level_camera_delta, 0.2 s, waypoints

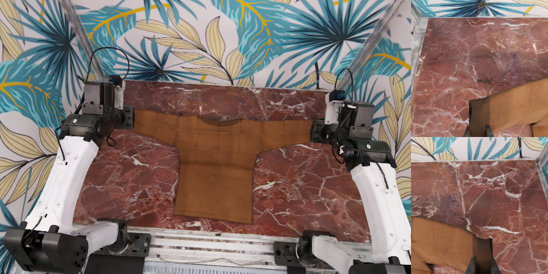R 363 606 439, 5 65 76, 100 -1 -6, 11. L -241 608 477, 4 70 72, 100 1 -6, 11. Camera 884, 2 84 54, 100 -2 0

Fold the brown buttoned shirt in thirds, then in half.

R504527531499501498489 L500524527500499501489
